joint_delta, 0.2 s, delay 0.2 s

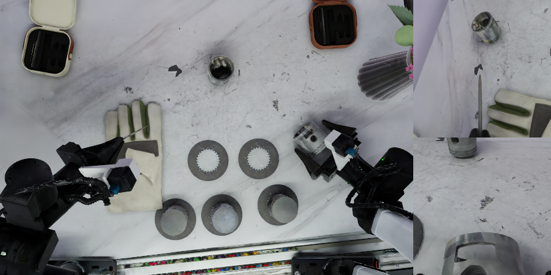R joints -16 97 17 38 -54 -35, 311 -250 32, 64 65 -40, 71 -71 -2, 85. L joints -13 59 42 -19 24 57, 296 163 193, 62 -57 -55, -78 -33 -53, 2. Camera 274 12 865, 5 -2 -100, -1 -100 2

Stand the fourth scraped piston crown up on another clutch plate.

R500499500500499500441 L500500500500500500498
